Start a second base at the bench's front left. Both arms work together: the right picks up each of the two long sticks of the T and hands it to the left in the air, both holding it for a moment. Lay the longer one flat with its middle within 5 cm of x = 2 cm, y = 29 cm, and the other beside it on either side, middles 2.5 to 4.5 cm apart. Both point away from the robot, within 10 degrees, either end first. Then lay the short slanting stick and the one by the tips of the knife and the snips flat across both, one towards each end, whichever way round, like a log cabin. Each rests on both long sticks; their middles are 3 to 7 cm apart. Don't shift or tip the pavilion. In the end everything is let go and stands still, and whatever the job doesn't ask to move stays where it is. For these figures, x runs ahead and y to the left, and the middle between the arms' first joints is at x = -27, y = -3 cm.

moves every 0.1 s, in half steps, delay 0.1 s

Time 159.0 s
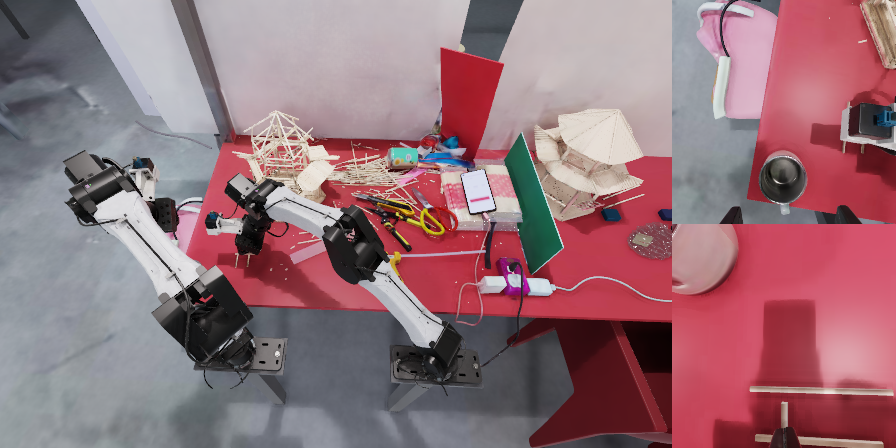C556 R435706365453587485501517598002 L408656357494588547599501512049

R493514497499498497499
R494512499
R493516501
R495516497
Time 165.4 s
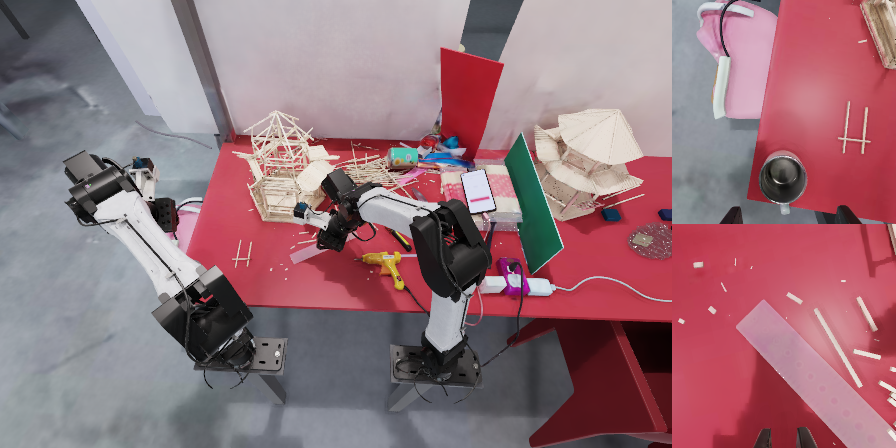C556 R491699369453588506529509595015 L408656357494588547599501512049

R575486556521520501500
R563484545517516501500
R557482553518516500500
R551482566518516500500
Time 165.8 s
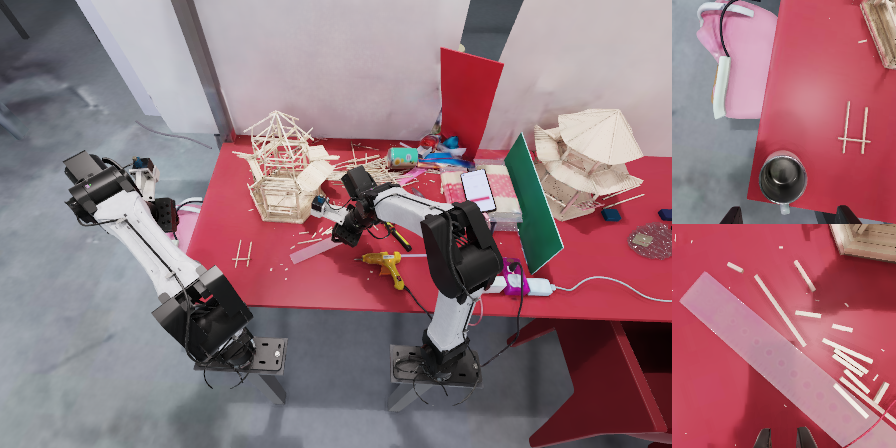C556 R500700375454587514538505592015 L408656357494588547599501512049

R557484576518518500500
R549486565516516499500
R543492573514514498500
R537496582512514497500
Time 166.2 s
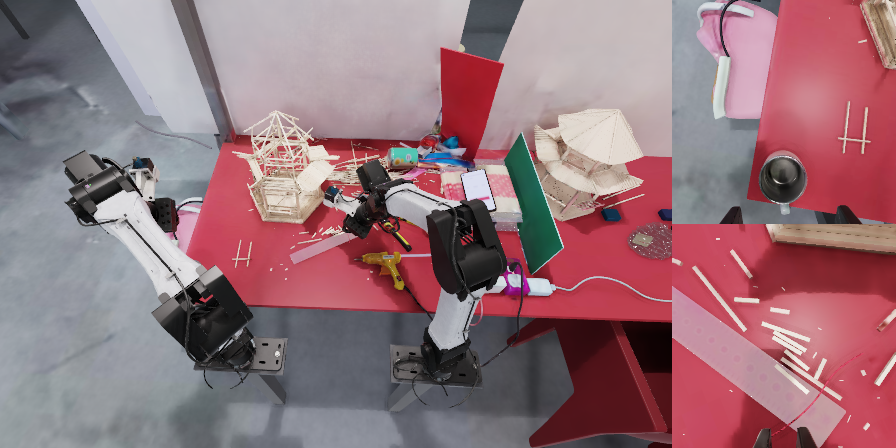C556 R508700383455587522545501589015 L408656357494588547599501512049

R541498595512514497500
R536496577512512497500
R536498573511512496500
R530498567511510496500
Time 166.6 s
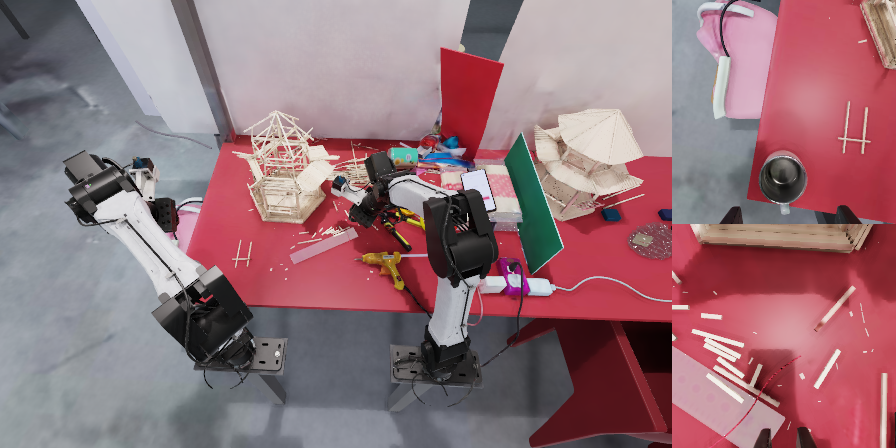C556 R513702394457586527551499586015 L408656357494588547599501512049

R528500571511510496500
R528500562509510495500
R528498553508508497500
R522494546508506497500
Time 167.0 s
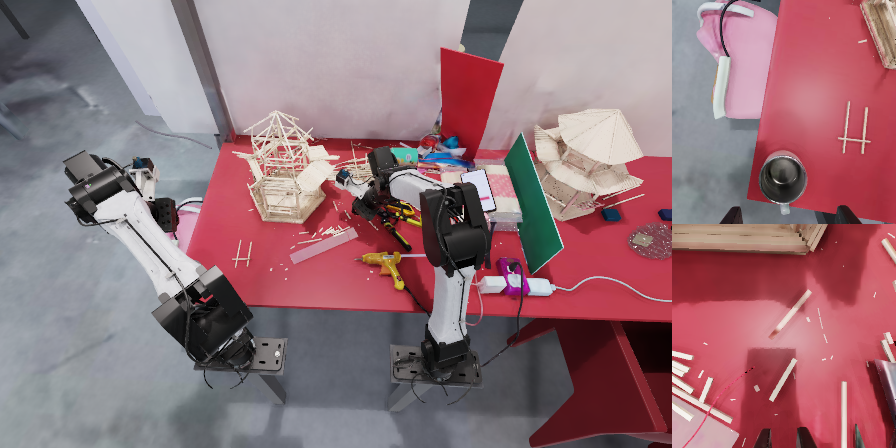C556 R515704402459586529554497584015 L408656357494588547599501512049

R521494541506506496500
R519496535506506496500
R519496534505506498500
R521498530505506498500
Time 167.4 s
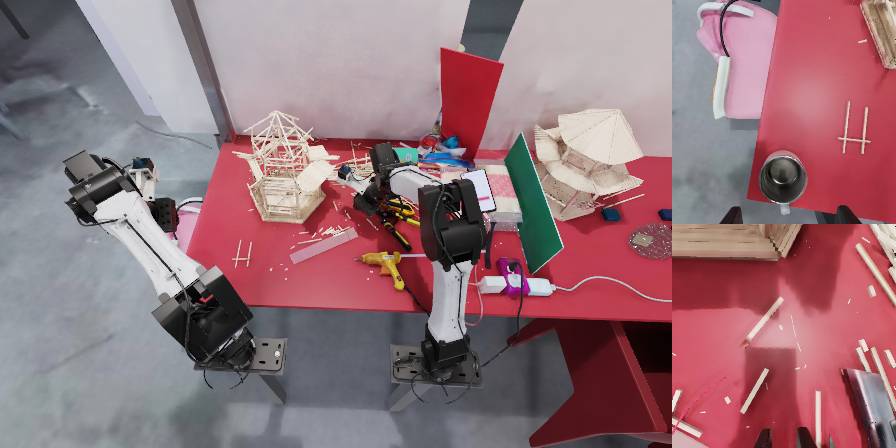C556 R516704406460586531555496584015 L408656357494588547599501512049

R520496532505506498500
R519494531506504496500
R516492527506504496500
R515490520505504498500
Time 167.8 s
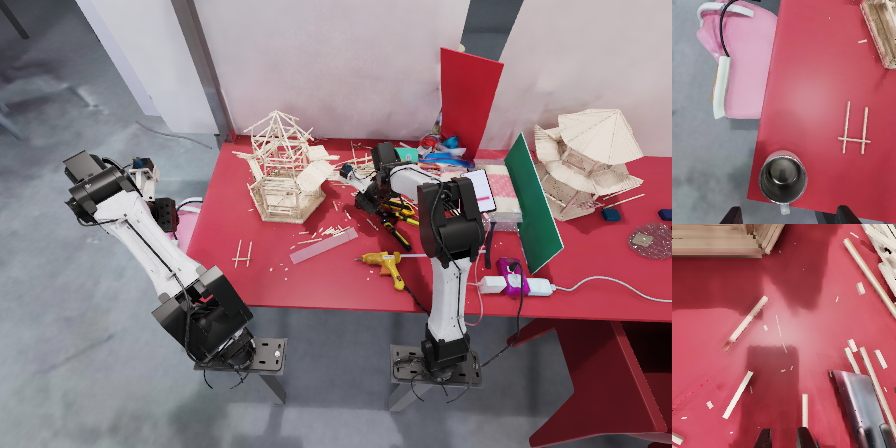C556 R517706408460586531556496583015 L408656357494588547599501512049

R515490516505504498500
R515492516504504497500
R515490516505504498500
R515490516504504497500
R515492514
R515492514
R516492512
R516492512
R516492512
R515492511
R515492511
R513494510
